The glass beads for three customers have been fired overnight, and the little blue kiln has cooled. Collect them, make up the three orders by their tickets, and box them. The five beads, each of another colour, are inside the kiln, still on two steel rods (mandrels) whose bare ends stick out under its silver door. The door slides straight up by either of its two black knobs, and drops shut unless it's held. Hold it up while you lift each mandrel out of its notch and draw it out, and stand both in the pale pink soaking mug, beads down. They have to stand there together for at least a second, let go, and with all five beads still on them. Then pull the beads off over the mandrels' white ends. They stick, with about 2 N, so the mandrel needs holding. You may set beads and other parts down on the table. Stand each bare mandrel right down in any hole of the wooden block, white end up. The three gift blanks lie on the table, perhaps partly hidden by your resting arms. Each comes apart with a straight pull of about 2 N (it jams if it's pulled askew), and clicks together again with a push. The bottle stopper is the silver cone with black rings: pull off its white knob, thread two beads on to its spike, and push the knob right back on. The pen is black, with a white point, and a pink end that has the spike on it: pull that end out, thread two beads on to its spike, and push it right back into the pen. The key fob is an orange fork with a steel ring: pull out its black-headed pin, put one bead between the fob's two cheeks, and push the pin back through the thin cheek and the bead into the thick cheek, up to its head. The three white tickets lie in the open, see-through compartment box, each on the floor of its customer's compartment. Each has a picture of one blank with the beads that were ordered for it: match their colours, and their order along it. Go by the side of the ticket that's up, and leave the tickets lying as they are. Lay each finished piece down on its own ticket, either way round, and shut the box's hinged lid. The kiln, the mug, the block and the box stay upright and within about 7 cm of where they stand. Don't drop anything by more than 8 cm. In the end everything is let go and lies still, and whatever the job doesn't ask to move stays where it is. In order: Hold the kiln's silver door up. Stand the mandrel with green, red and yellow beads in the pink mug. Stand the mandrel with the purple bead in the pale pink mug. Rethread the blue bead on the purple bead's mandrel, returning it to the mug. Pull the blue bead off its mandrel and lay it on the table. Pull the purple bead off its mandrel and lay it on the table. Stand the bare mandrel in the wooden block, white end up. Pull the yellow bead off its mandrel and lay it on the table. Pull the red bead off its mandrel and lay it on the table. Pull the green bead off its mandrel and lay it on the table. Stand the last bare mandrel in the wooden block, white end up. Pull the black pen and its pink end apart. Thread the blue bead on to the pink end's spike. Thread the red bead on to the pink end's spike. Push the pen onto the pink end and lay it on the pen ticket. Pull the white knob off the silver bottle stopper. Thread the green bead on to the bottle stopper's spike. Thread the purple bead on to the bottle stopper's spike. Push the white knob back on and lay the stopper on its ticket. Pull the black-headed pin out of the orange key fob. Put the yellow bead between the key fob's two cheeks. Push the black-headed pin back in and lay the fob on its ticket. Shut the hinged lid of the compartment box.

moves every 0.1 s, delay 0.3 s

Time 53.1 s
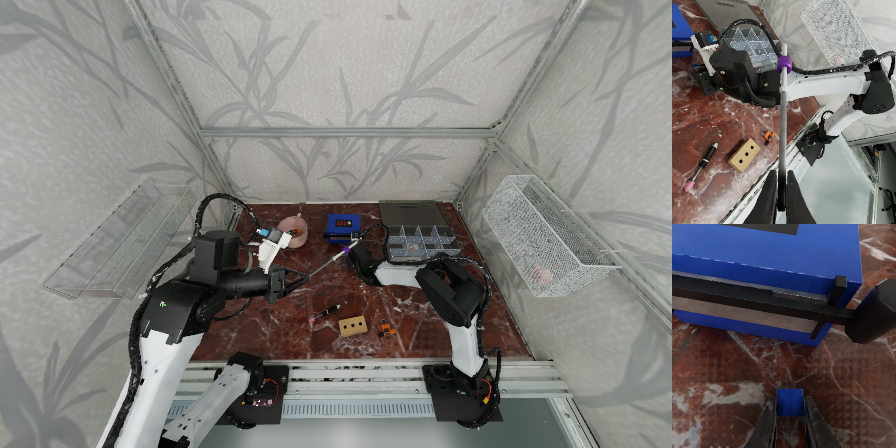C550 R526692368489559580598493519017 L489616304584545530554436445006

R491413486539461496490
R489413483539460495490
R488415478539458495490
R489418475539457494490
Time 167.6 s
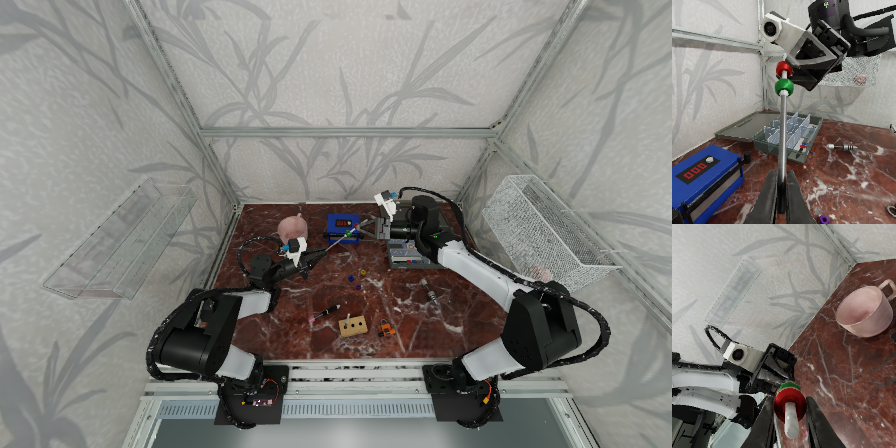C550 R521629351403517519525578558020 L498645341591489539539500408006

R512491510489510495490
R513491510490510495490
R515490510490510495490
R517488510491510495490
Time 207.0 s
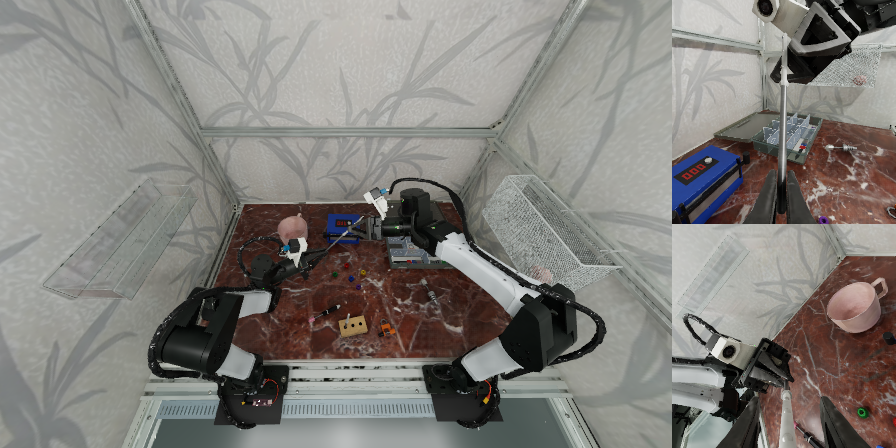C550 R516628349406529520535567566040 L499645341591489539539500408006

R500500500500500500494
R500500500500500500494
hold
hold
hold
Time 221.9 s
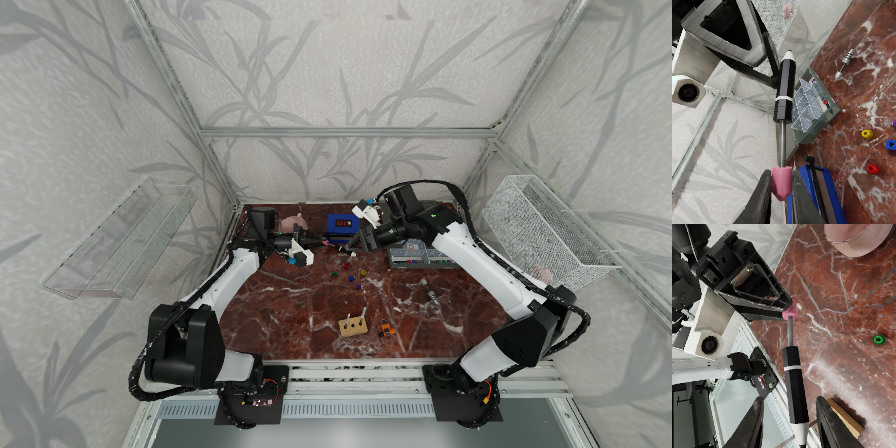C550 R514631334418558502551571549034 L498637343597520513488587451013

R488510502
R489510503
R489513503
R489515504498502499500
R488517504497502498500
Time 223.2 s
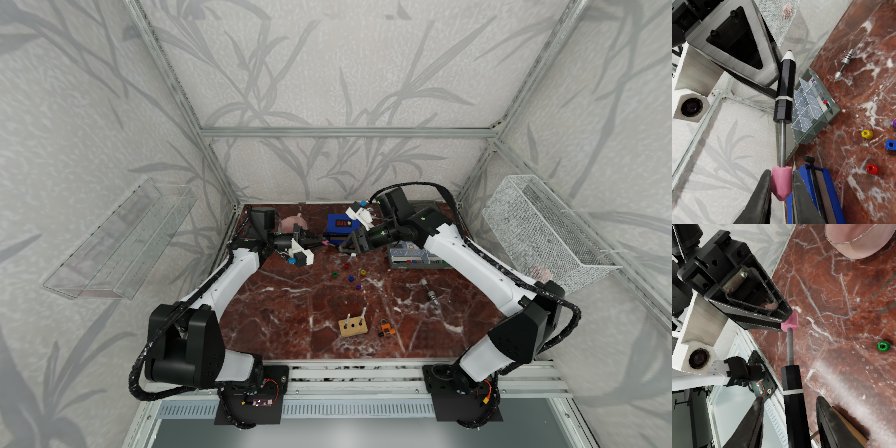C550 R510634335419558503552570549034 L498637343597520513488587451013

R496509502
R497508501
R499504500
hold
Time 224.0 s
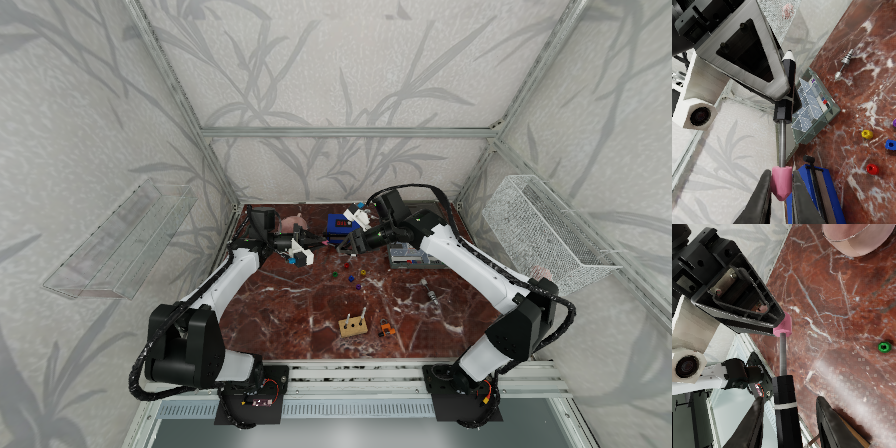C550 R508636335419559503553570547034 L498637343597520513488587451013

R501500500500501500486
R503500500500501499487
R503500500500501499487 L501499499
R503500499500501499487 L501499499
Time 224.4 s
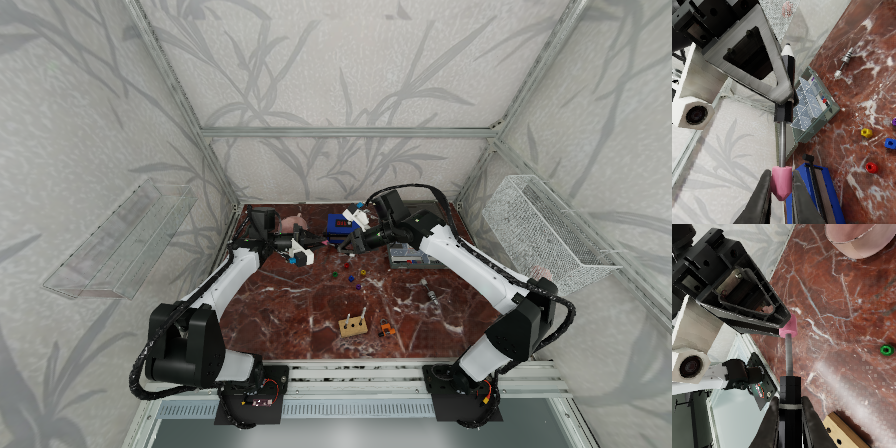C550 R508636335418558503552571548014 L498638344597521513488586451013

R503500498499500499490 L500499500501500500490
R504500497498500498490 L499500502501500501490
R505500496497499498490 L498500503502500501490
R505500494496498498490 L497501504502499502490
R505500493496498497490 L497501505
R506499492496498497490 L497501506
R506499492497498498490 L497500506
R506499492498497499490 L497500505
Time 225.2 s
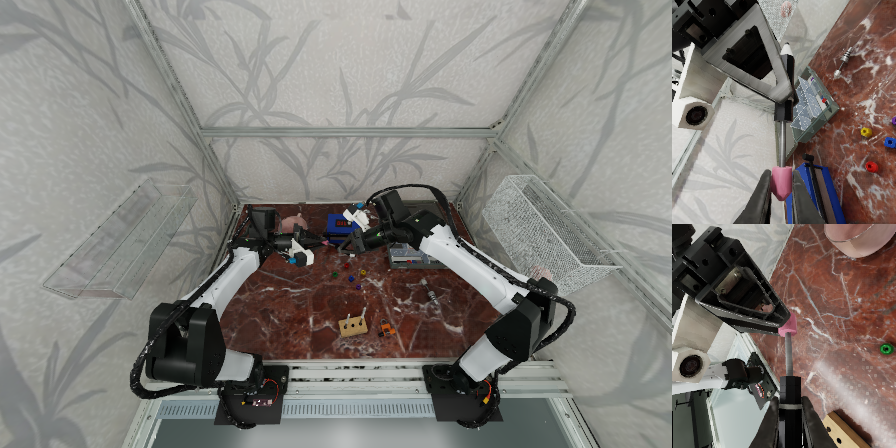C550 R508636335419558502552571548014 L498638344597521513487587452013

R507498492498497499490 L497499504502499501490
R508497491 L498498503
R510496489499498500490 L499497502502500501490
R512495488 L500497500501501500490
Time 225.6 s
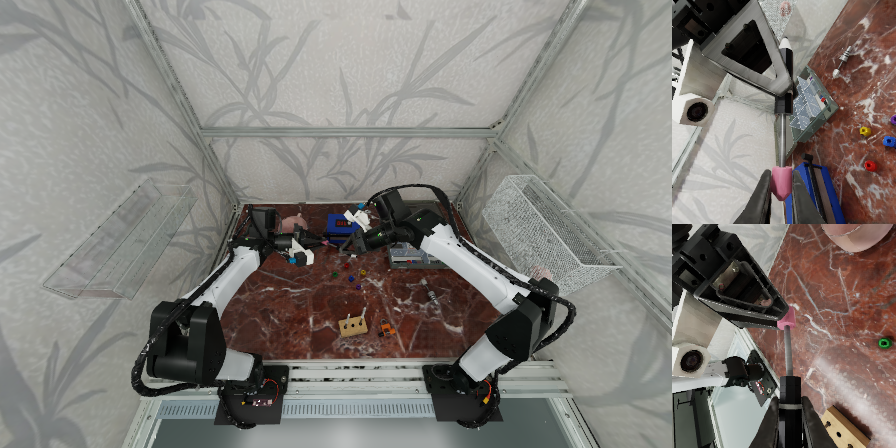C550 R509636334420559502553571547014 L498638344597522513487587452013

R511496489 L500498500
R509496491500498500490 L501499498
R508493492502497502490 L501502496
R507491492503497502490 L502502496498502499490
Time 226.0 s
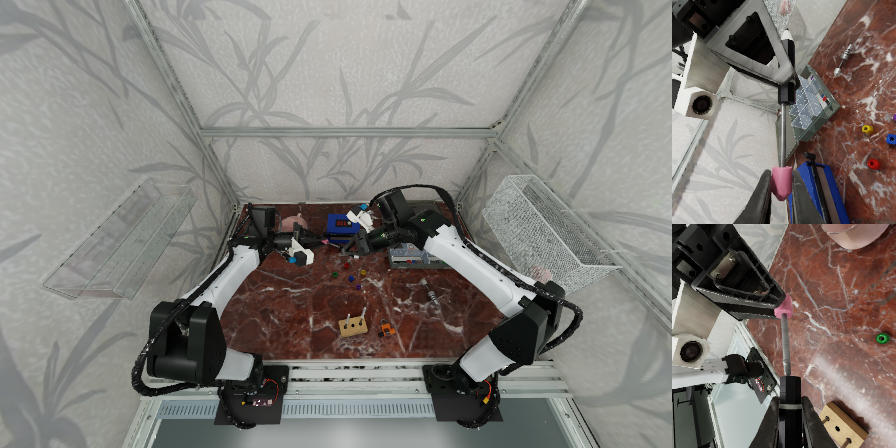C550 R512636332420561501554571545014 L498637345597521513487588454013

R505489494503497503490 L502502496
R502488496503497503490 L502502496
R501490496503497503490 L502503496
R501491496502497503490 L502503496
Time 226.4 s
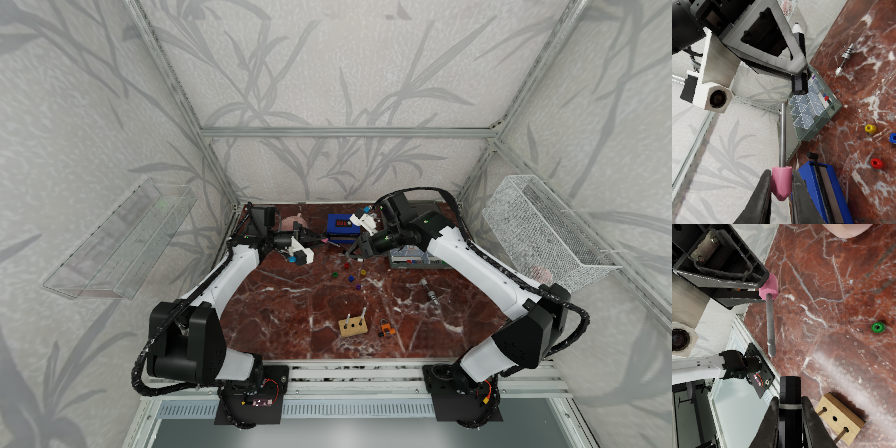C550 R514637331421561501555570545014 L498636345597521513487588454013

R501491497502497503490 L501503496
R500491497502498503490 L501503497
R499493497501498503490 L501503497
R499494497 L501504498
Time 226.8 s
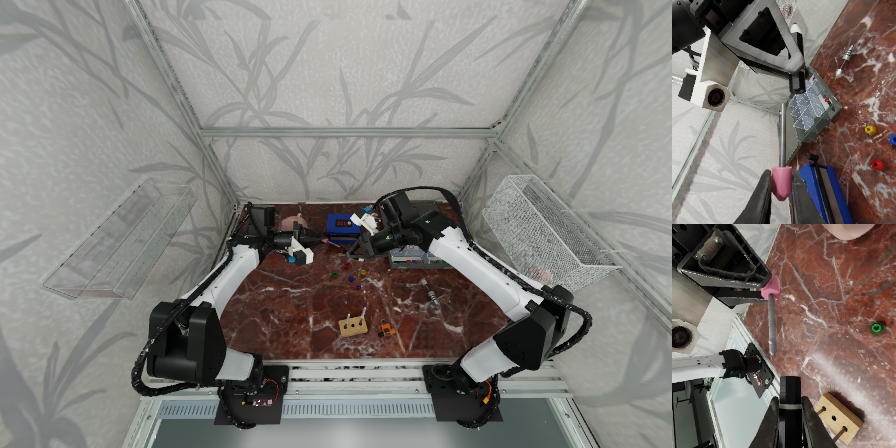C550 R514636331421561501555570546014 L498636344597521512487588454013

R498497498 L501504498
L500504499
L500504499
L500504499
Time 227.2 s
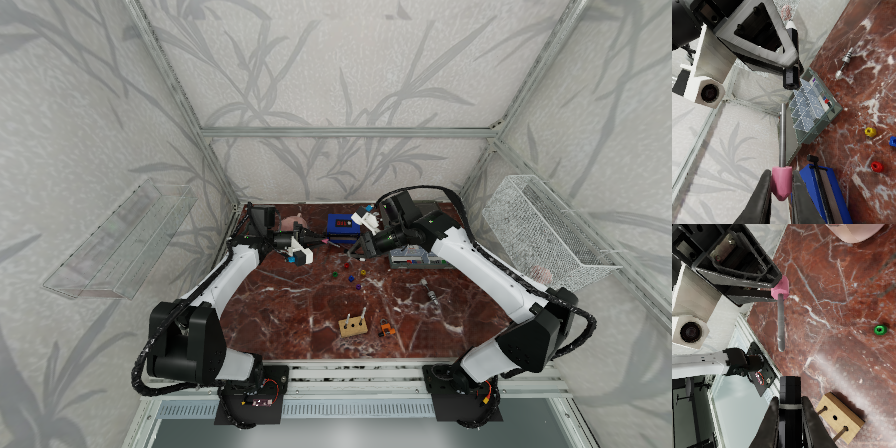C550 R514635330420559500552571548014 L498636344597520512487588454013

L500503499
L500503500
hold
hold
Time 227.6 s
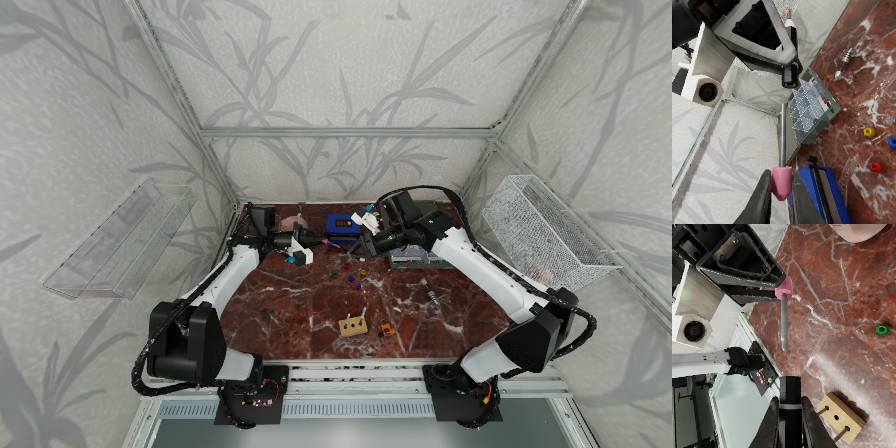C550 R514634330419559500552571548014 L498637344597521511487587453013

hold
hold
hold
R510499495
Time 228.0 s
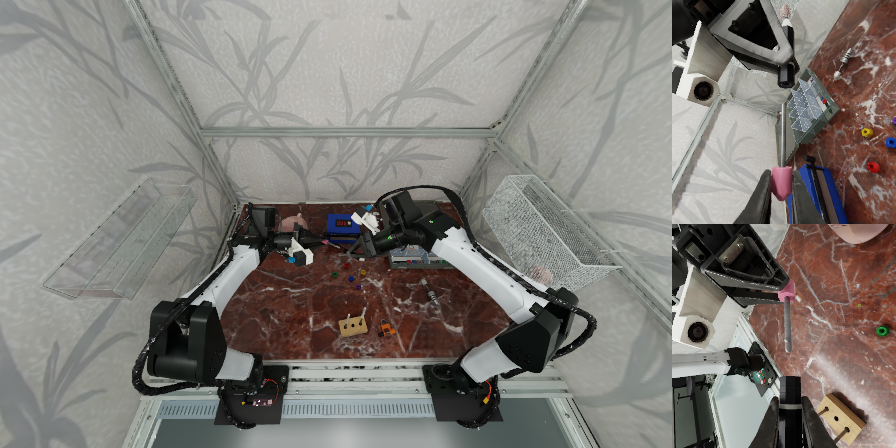C550 R514634330419559500552571548014 L498637344597521511487587453013

R519498489
R521517500502500499490
R518535514505498498490
R512556530512496496490
R507567541518494494490
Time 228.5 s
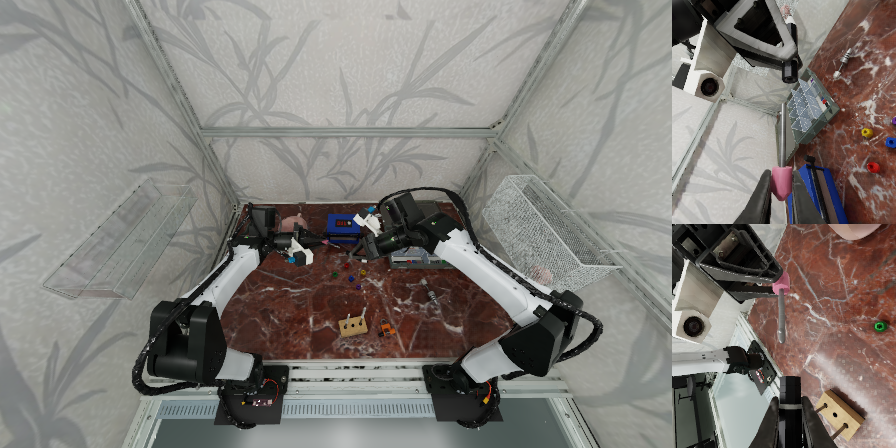C550 R519637329419559502553570548014 L498637344597521511487587453013

R505571548526491492490
R505569554533490491490
R507567558539490489490
R507566560542490489490
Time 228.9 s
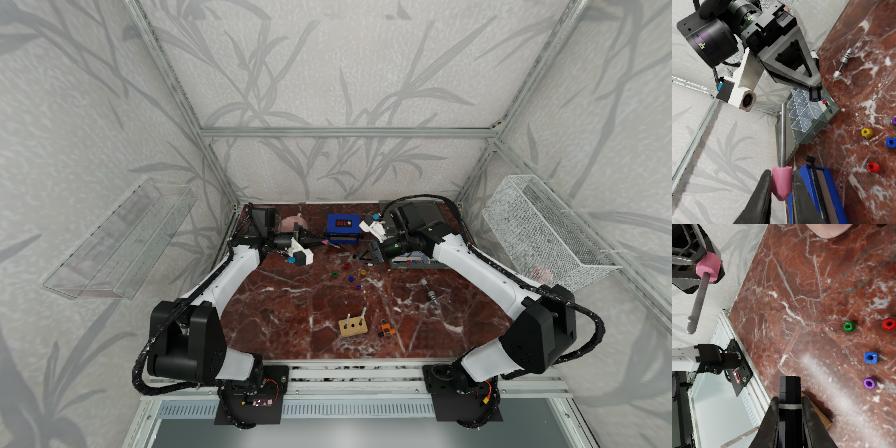C550 R522654337422563504554563556014 L498637344597521511487587453013

R507565562544490488490
R507563564545490487490
R506556556539492489490
R505548547532493491490
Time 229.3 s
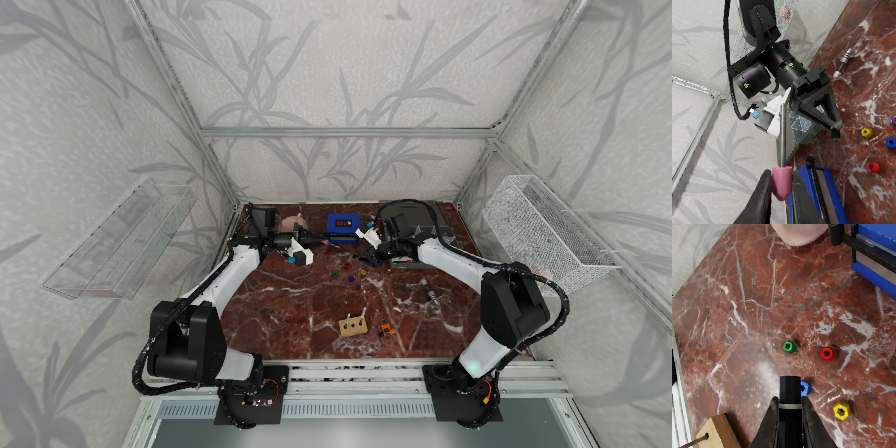C550 R524676351427566517551536578014 L498637344597521511487587453013

R504537532522496494490
R502530522515498496490
R502524514509500497490
R502522510506501498490
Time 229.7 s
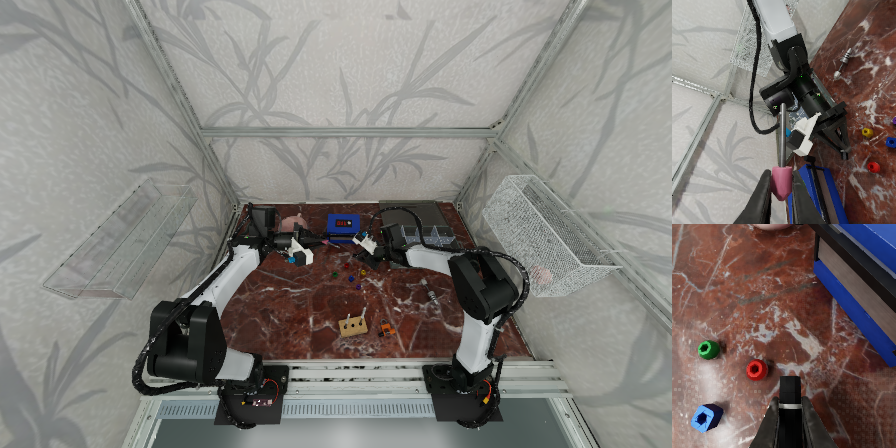C550 R526693363430565530545508589014 L498637344597521511487587453013

R503517507503501498490
R504515505502502497490
R504512505501502497490
R504512504500502497490
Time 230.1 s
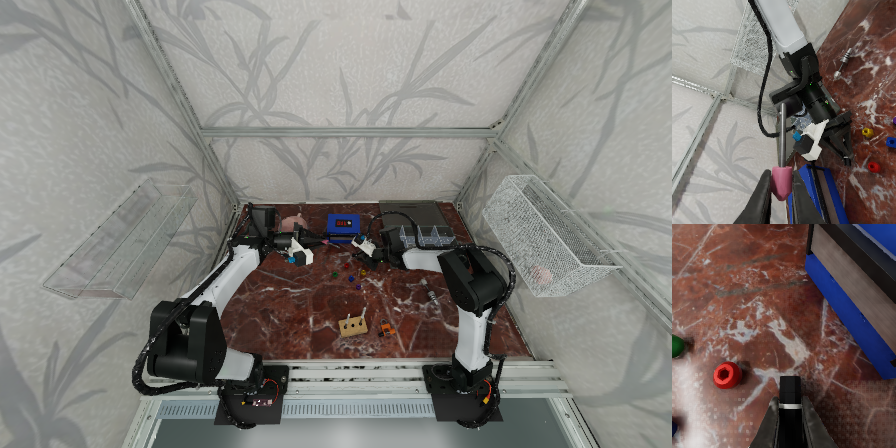C550 R525697365430563534544501590014 L498637344597521511487587453013

R504513503499502497490
R504513503499502497490
R504512502499502497490
R503507502
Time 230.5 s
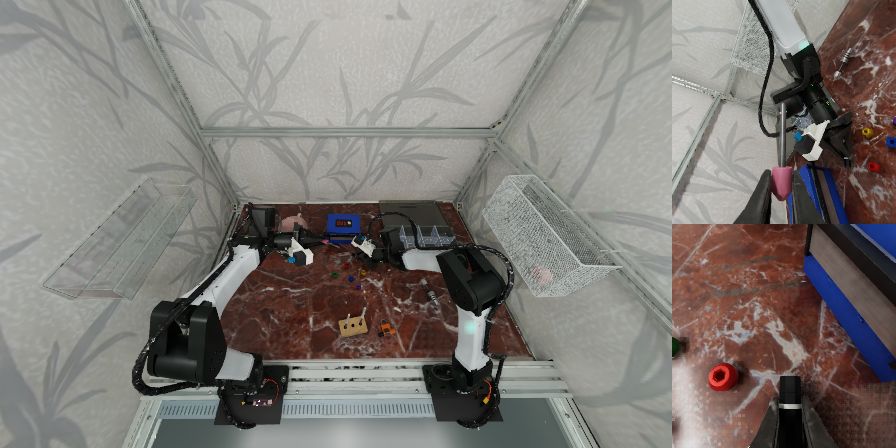C550 R525697365430562535544500590014 L498637344597521511487587453013

R502505501
R502505500
R502505500
R502504499
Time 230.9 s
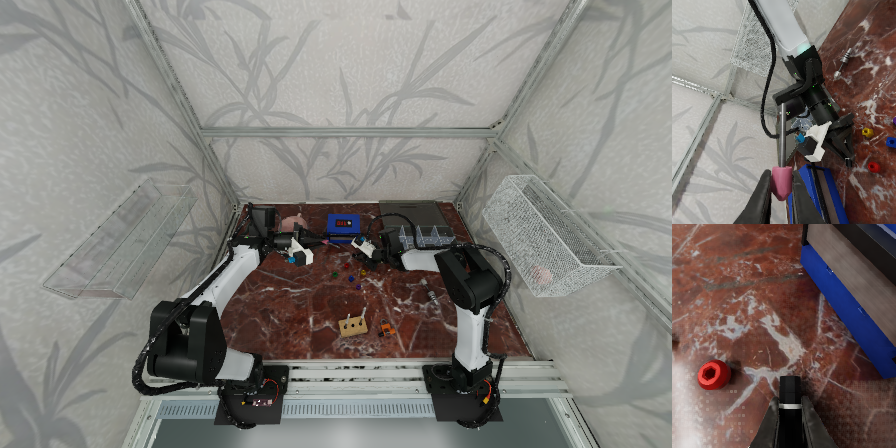C550 R526699366431563536545499589014 L498637344597521511487587453013

R502504499
R502504499
R502504499
R502504499
R502504499
R502504498
R502504498
R501504498
R501502498499500499514
R501501498499500500506
R500499499499500500523
R498498497498499500515
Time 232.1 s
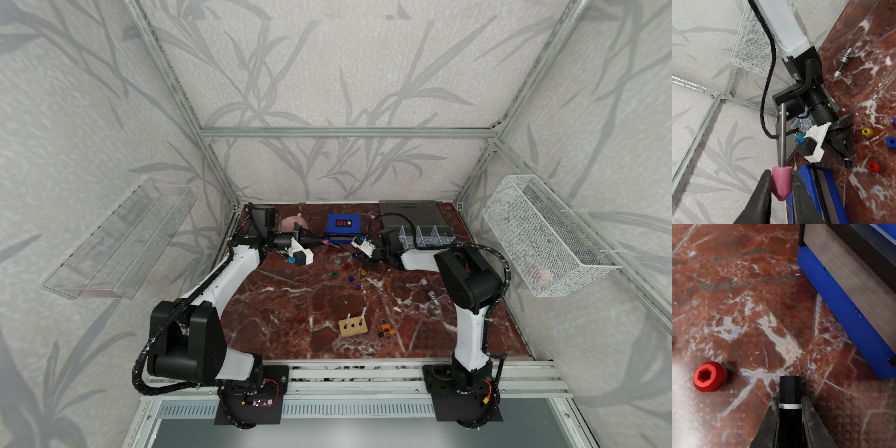C550 R526699366431563536545499589014 L498637344597521511487587453013

R498484496498499500511
R497471494
R497463494
R496456495501498502500
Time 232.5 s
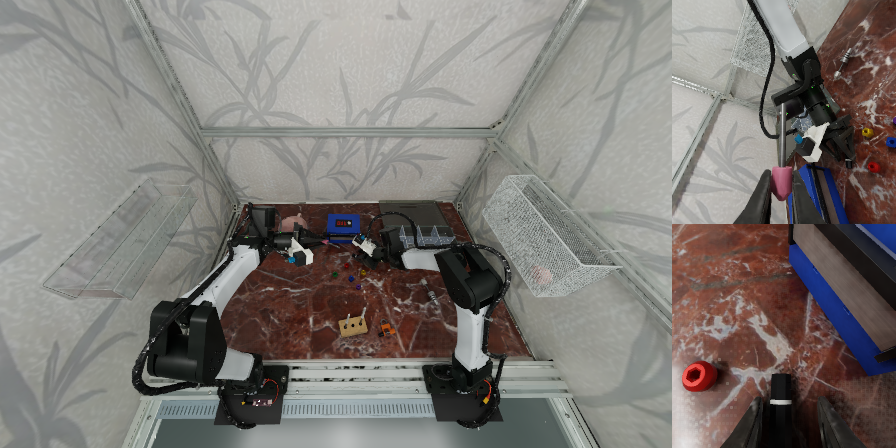C550 R527699368433565537547499588037 L498637344597521511487587453013

R491440491500498497500
R486427486500499491500
R480418468496500481500
R477421449491501473500
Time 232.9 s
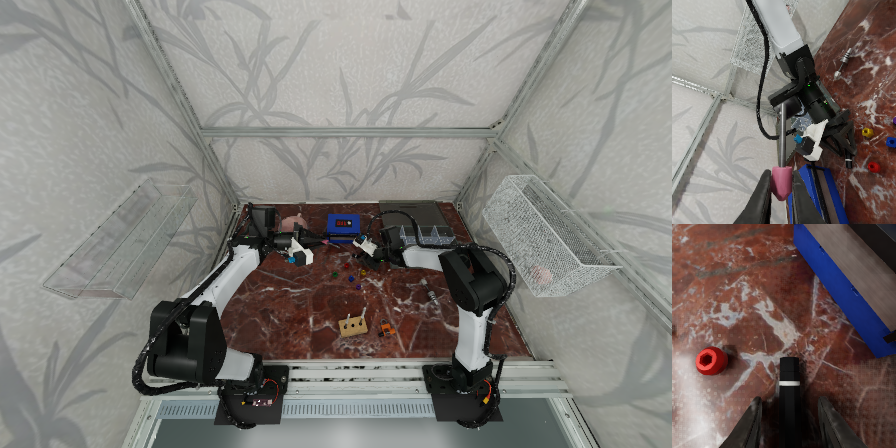C550 R530697364438572532548503587037 L498637344597521511487587453013

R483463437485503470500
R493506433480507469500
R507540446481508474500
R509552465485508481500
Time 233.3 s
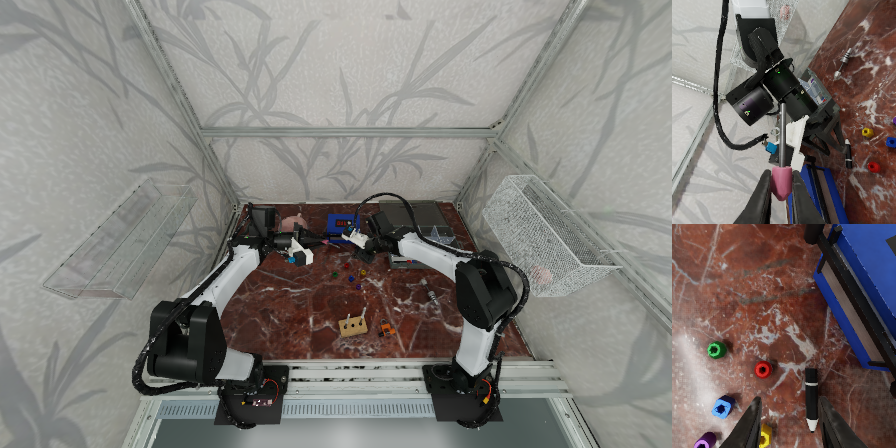C550 R518676356455585527545495589037 L498637344597521511487587453013

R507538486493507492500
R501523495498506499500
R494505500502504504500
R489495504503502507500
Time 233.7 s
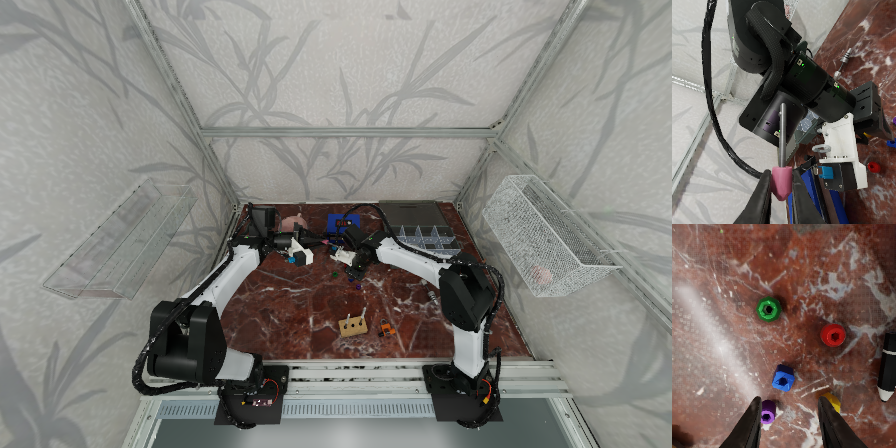C550 R521693341482598511549499587037 L498637344597521511487587453013

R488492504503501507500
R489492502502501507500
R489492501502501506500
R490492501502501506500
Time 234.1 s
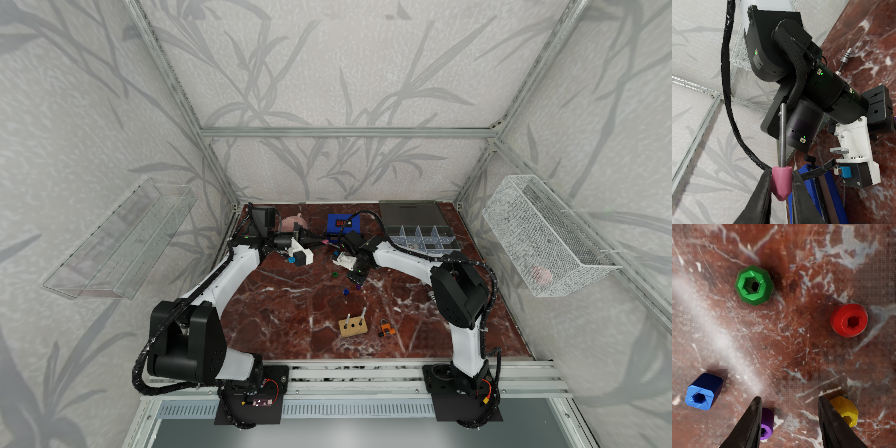C550 R523696341484598512551498586037 L498637344597521511487587453013

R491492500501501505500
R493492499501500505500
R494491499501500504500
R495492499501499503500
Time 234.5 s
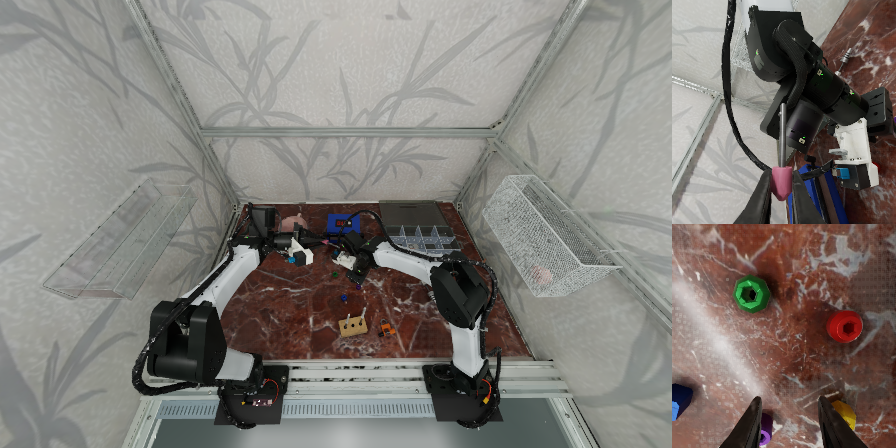C550 R522696342483598513552498586037 L498637344597521511487587453013

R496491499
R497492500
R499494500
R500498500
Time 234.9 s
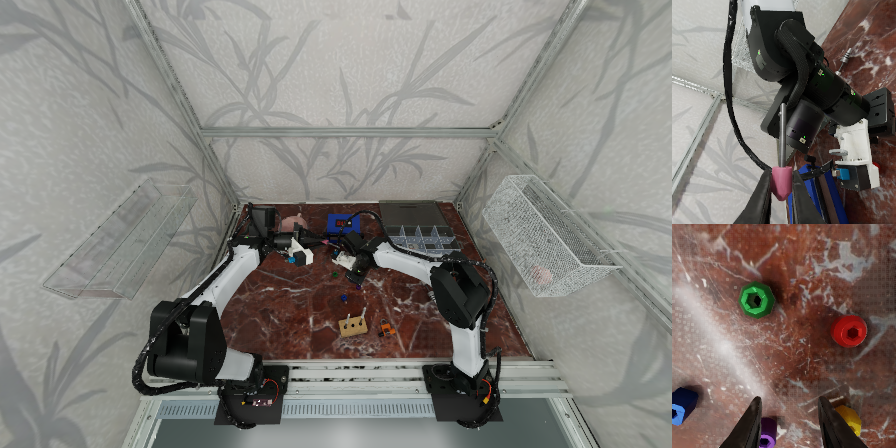C550 R521695341480597513552499585037 L498637344597521511487587453013

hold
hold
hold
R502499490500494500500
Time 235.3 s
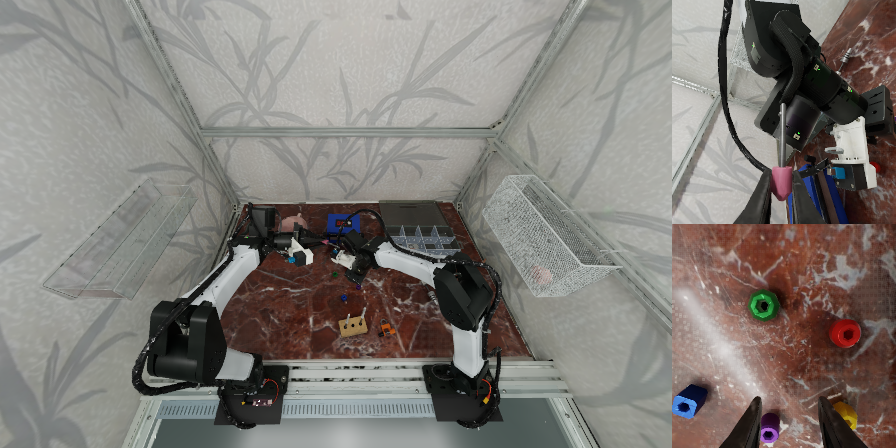C550 R520694341479597514552499586037 L498637344597521511487587453013

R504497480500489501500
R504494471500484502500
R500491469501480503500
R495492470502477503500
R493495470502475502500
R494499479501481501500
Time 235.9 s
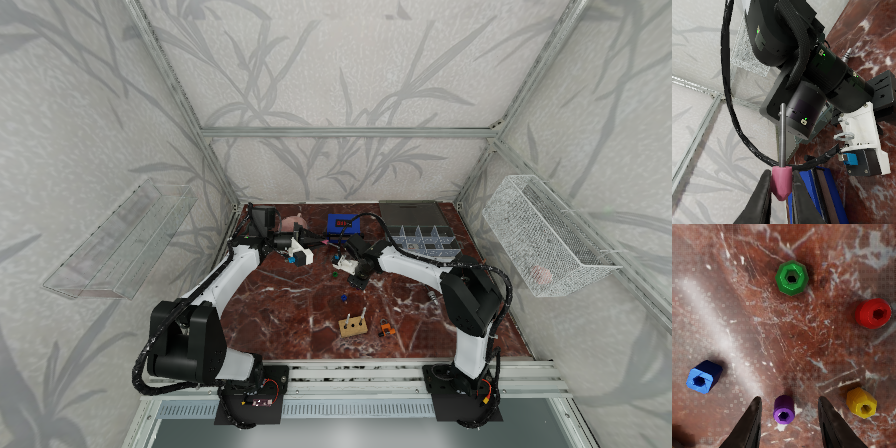C550 R522692332476597510540500592037 L498637344597521511487587453013

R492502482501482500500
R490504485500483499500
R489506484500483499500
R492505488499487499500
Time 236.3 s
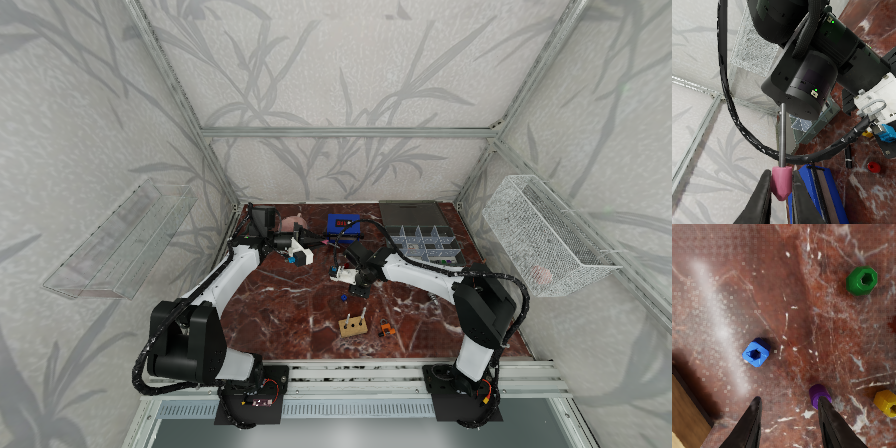C550 R519690325473596507521499598037 L498637344597521511487587453013

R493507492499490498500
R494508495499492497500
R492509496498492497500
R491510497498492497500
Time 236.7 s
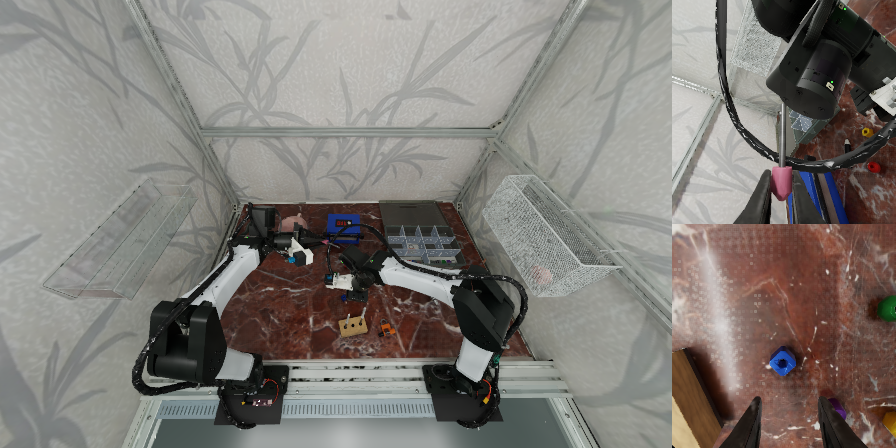C550 R516690322472596505510498600037 L498637344597521511487587453013

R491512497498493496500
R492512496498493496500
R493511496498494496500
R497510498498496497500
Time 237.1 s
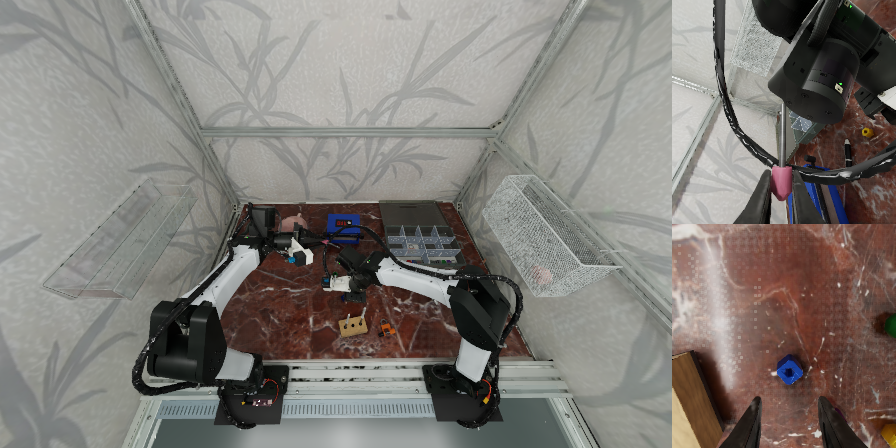C550 R514691321473596503504498600037 L498637344597521511487587453013

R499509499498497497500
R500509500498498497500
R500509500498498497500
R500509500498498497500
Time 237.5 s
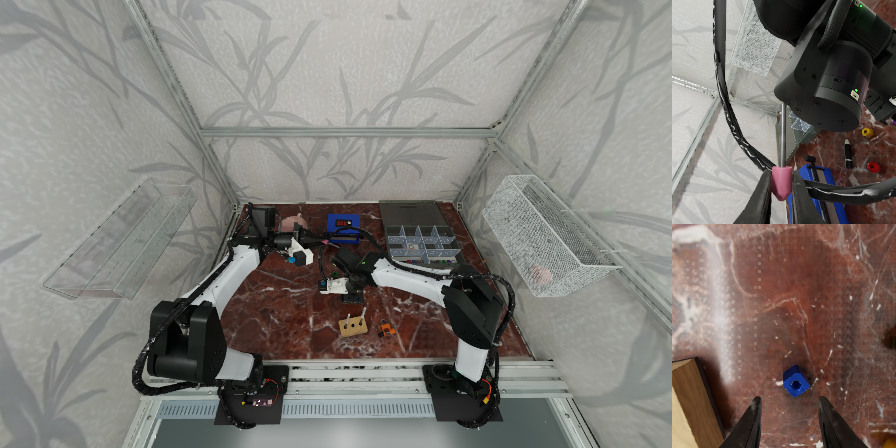C550 R512691320473596502500498600037 L498637344597521511487587453013

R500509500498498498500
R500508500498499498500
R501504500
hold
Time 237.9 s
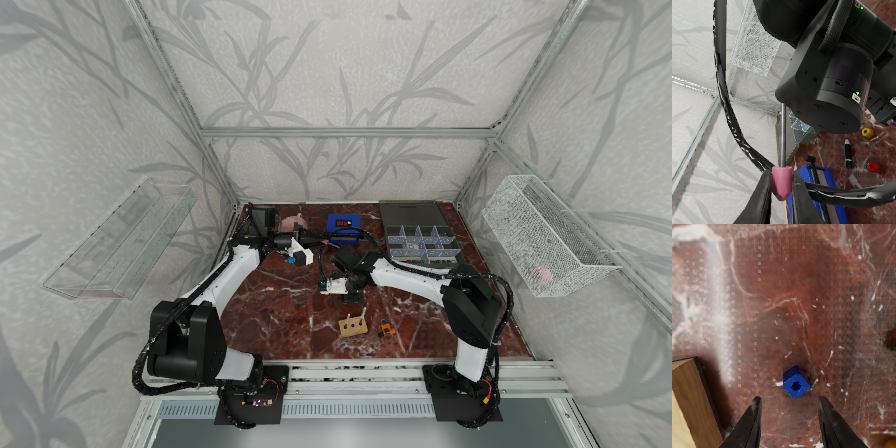C550 R512693320475597501499498600037 L498637344597521511487587453013

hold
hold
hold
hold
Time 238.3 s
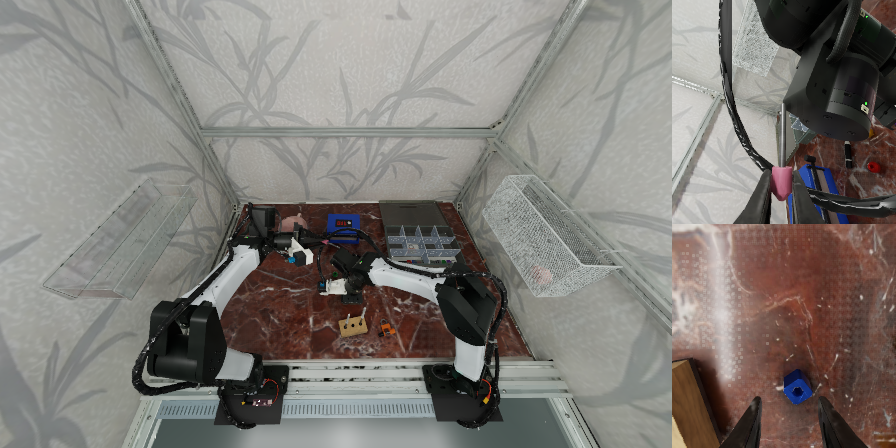C550 R512694320476597500498499600037 L498637344597521511487587453013

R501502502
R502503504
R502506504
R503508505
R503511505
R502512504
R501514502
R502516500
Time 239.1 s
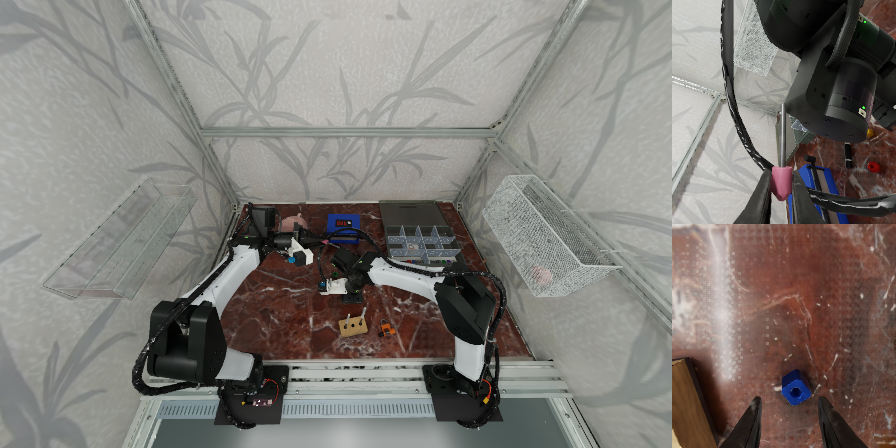C550 R513695321476597500498500600037 L498637344597521511487587453013

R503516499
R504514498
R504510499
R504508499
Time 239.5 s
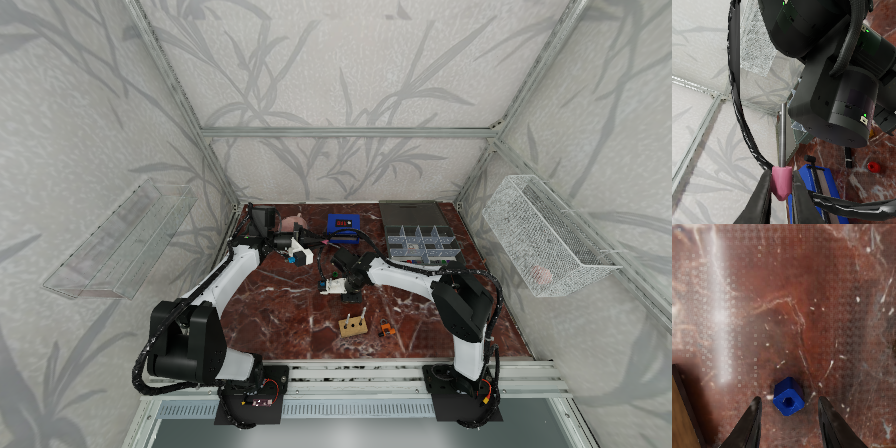C550 R512697322475597500498499600037 L498637344597521511487587453013

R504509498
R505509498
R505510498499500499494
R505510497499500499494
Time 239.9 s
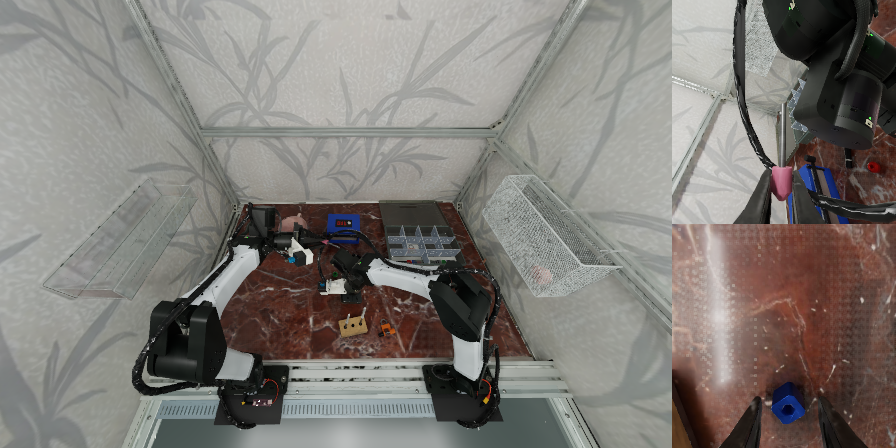C550 R512698322475597501498499600037 L498637344597521511487587453013

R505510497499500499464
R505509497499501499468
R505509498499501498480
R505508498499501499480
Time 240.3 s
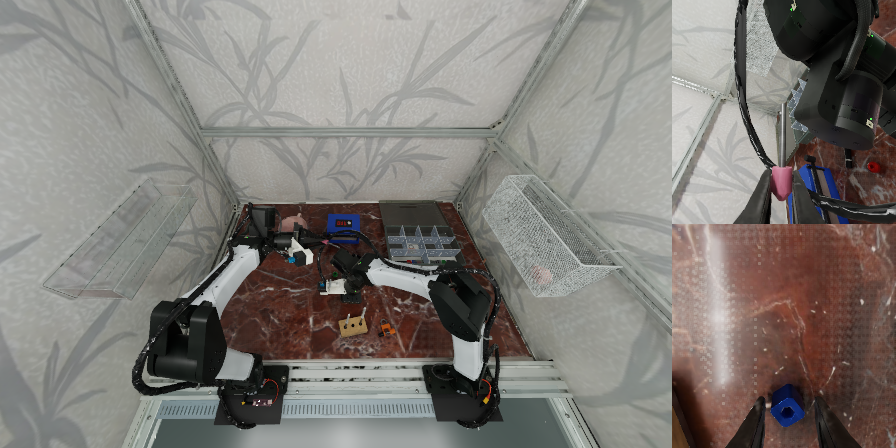C550 R512698322474597501498499600021 L498637344597521511487587453013

R505508498499501499480
R505508498
R505508498
R505508498
R505508498
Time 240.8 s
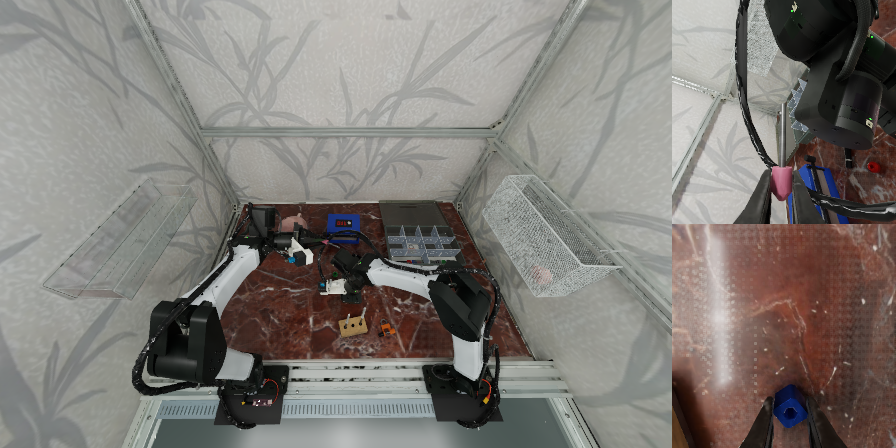C550 R512698322474596500498499600021 L498637344597521511487587453013

R505495498
R506481498
R506473498
R505465499
R509453505504502508490
R515443509506504515490
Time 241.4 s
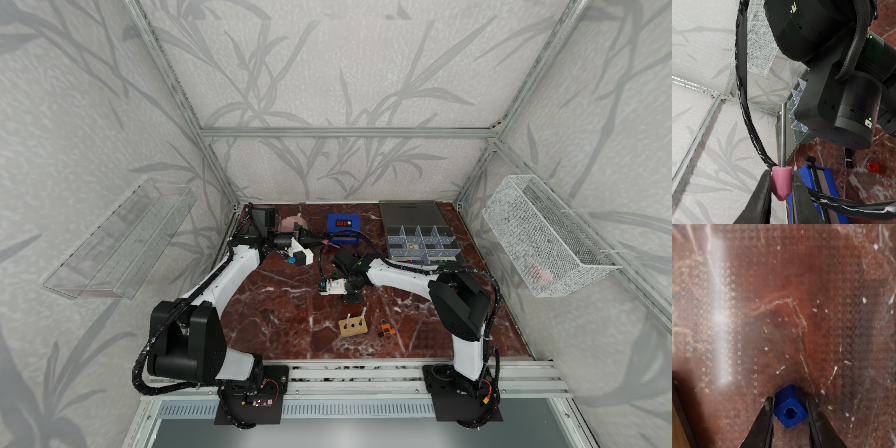C550 R513698321476597498498501600021 L498637344597521511487587453013

R527432512509507527490
R533427513511509536490
R529425511512510542490
R520421512514510545490
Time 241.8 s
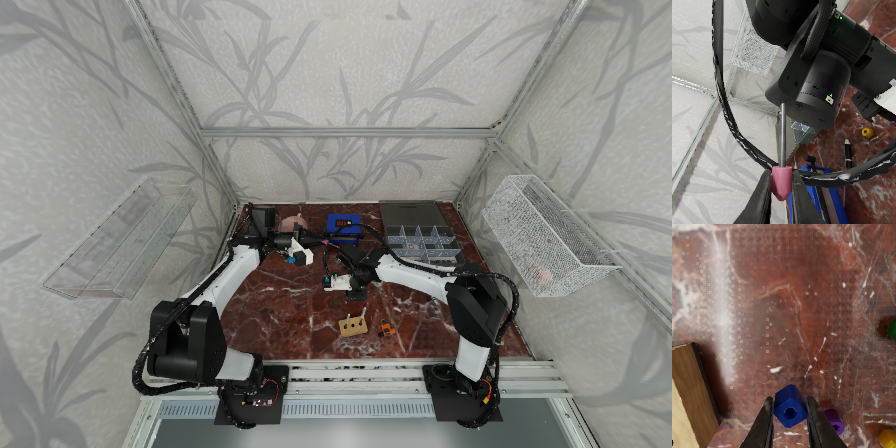C550 R521683323463593504505498600021 L498637344597521511487587453013

R506420509514509547490
R500421506514510548490
R491422503513511548490
R486421503513513549490
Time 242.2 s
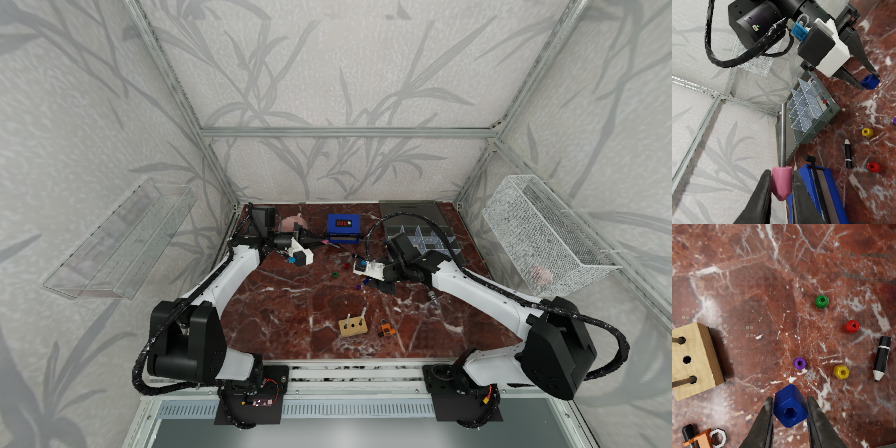C550 R533664326432570522523492597021 L498637344597521511487587453013

R475421505513516549490
R468422508514519549490
R458428513514521546490
R457433521514525544490
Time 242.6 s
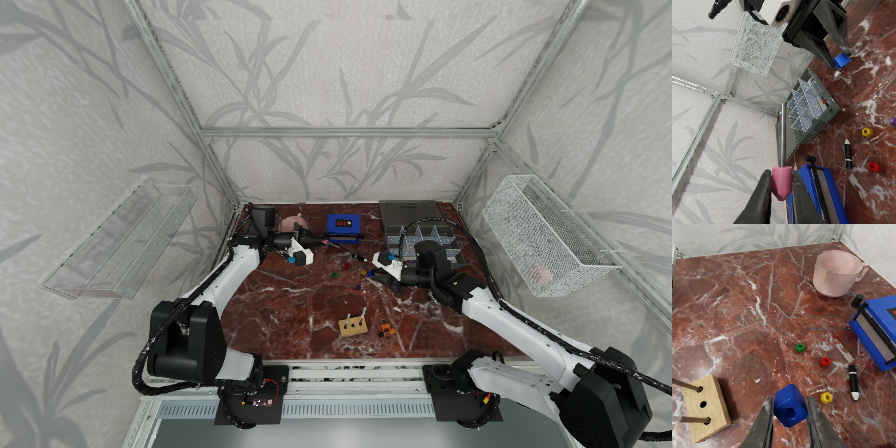C550 R531652325416541536537495593021 L498637344597521511487587453013

R469442529512522535490
R484447530510518527490
R495447529510514522490
R494448525510510518490
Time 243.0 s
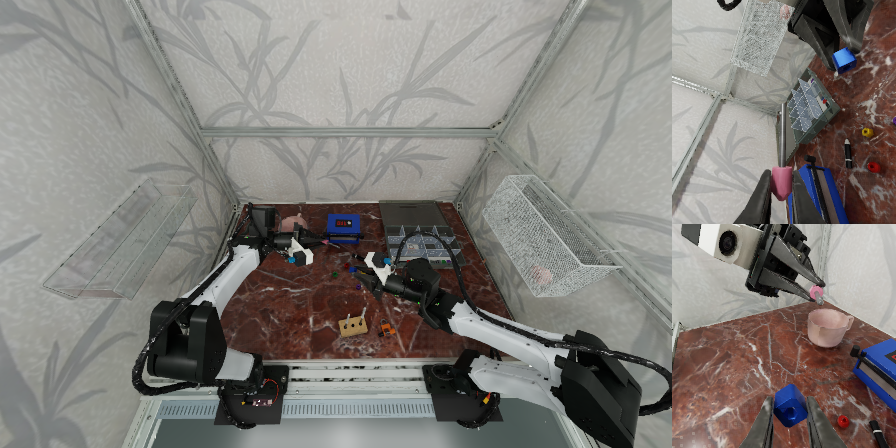C550 R513646325413514547548502588021 L498637344597521511487587453013

R495452518509506515490
R499458512508505513490
R502461507507504512490
R502463505507504511490
